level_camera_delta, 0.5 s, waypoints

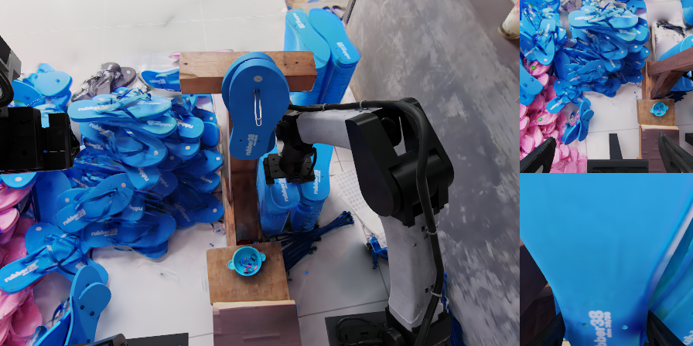R 101 745 368, -5 100 -1, 99 5 15, 70. L -268 371 222, -5 89 45, 99 -1 12, 92. Camera 951, 5 88 46, 100 -5 0

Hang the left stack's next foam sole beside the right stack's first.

R504469490521501520460 L500500500500500500501
